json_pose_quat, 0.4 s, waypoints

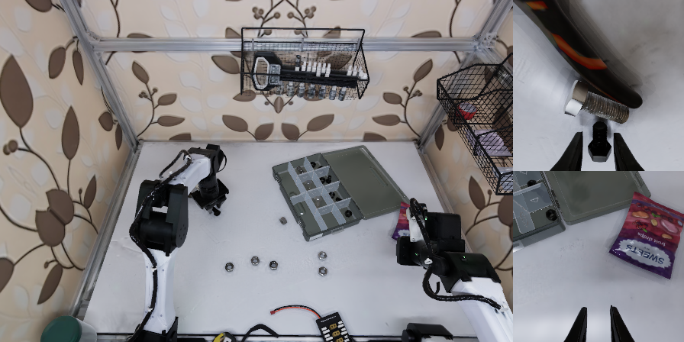R 236 -316 126, 57 -3 -82, -5 -100 0, 20. L 419 223 24, -1 -1 -100, 63 -78 0, 28. Camera -121 64 881, 63 2 -78, 1 -100 -1
{"right": {"position": [0.236, -0.316, 0.126], "rotation": [0.009, 0.954, -0.026, 0.297], "gripper": 0.020}, "left": {"position": [0.419, 0.223, 0.024], "rotation": [0.001, 0.943, 0.333, -0.006], "gripper": 0.028}}

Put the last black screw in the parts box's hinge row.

{"left": {"position": [0.422, 0.223, 0.015], "rotation": [0.004, 0.943, 0.333, 0.001], "gripper": 0.027}}
